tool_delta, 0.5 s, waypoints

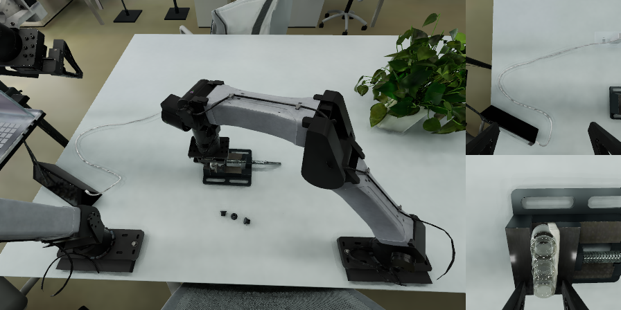R -67 504 313, 1 100 6, 100 -1 -7, 38. L -378 244 377, 1 87 48, 100 1 -4, 95. Camera 563, -1 83 56, 100 1 0

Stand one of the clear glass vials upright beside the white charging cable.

R501500498500501500499
